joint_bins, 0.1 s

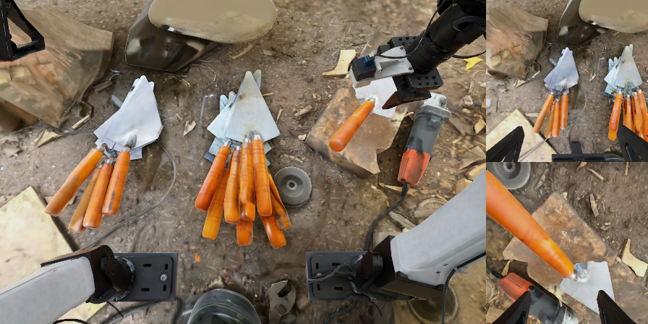R joints -14 113 88 -68 -9 -115, 351 -285 191, -3 18 -98, 98 19 0, 68. L joints 13 77 97 -85 7 11, 272 271 423, 44 -2 -90, 0 -100 2, 95. Camera 59 -4 667, 29 0 -96, -1 -100 0

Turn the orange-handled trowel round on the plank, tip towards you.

128 128 128 128 128 128 181 128 128 128 128 128 128 255
